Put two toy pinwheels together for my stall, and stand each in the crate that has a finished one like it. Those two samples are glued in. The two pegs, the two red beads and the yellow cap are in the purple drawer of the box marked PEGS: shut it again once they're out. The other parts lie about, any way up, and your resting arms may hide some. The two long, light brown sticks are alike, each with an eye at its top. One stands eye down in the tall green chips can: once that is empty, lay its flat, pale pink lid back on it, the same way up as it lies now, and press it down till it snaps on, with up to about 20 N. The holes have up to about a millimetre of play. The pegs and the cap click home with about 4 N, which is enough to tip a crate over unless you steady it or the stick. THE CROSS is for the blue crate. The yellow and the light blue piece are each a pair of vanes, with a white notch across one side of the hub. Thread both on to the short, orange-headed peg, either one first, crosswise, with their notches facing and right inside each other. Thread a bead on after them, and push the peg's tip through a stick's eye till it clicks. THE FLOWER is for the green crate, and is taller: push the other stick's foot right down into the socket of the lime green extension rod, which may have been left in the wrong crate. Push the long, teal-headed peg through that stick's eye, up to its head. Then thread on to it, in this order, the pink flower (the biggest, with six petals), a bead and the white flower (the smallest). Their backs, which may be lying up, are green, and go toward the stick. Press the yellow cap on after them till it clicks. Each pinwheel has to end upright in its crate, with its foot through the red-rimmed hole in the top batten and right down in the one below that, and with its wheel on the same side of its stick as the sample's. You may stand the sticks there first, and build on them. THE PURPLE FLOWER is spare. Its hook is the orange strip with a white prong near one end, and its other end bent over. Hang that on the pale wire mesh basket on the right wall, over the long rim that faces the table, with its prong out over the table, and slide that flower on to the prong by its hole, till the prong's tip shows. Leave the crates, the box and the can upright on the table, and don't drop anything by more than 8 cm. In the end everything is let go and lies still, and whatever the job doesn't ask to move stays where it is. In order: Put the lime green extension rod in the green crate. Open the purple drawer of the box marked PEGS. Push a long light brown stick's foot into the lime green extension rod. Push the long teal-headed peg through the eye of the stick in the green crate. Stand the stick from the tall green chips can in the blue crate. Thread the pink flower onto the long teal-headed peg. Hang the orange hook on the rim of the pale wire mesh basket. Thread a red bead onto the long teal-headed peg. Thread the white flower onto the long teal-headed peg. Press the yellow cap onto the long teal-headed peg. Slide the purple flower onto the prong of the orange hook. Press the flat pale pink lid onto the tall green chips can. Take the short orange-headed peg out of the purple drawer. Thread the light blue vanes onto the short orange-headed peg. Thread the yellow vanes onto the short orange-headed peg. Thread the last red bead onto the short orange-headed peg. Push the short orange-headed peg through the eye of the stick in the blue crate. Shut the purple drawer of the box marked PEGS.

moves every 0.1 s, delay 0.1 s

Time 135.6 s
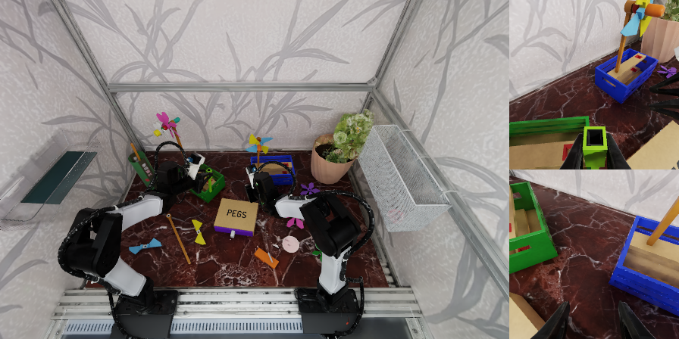C550 R496693392462553576589498546047 L456672393562532571576497435018

L483465522518493495490
L482466522518492496490
L480467523518492496490
L479468523519491497490
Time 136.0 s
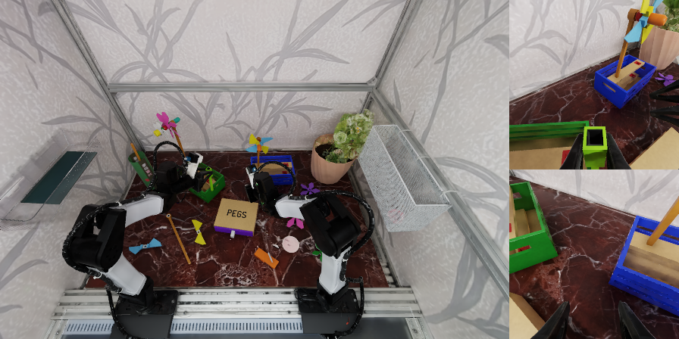C550 R496693392462553576589498546047 L456672395564528571576493435018

L479468521518491499490
L480467520518491500490
L480467518518490502490
L480467518518490502490
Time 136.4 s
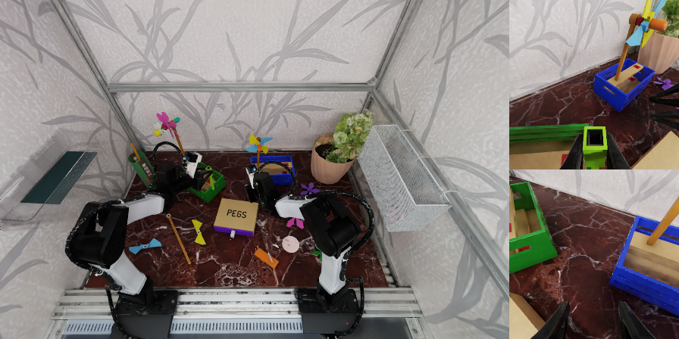C550 R496693392462553576589498546047 L456672395565526571575491435018

L480467518518490502490
L480467518518490502490
L480467518518490502490
L481467518518491502490
L487474512514493502490
L493482507509496501490
L500489501505499500490
L505496496501501500490
L506485496504501499490
L506474495507501499490
L506464495509502499490
L507454494512502498490
